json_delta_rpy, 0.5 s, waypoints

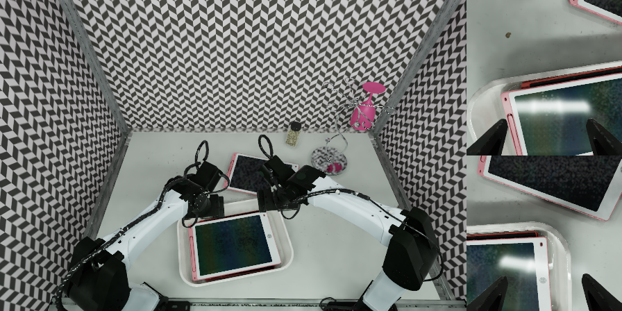R 293 -51 129, 30 13 -95, 14 -99 -9, 76. L 268 162 124, 28 -8 -96, 5 -99 9, 77. Camera -120 75 882, 63 0 -77, 1 -100 0

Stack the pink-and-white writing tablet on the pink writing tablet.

{"right": {"position": {"x": -55.7, "y": 12.4, "z": -31.5}, "rotation": {"roll": -5.2, "pitch": 2.2, "yaw": 2.3}, "grip": 0.92}, "left": {"position": {"x": -72.7, "y": 24.7, "z": -25.8}, "rotation": {"roll": 5.3, "pitch": 1.5, "yaw": 7.9}, "grip": 0.91}}
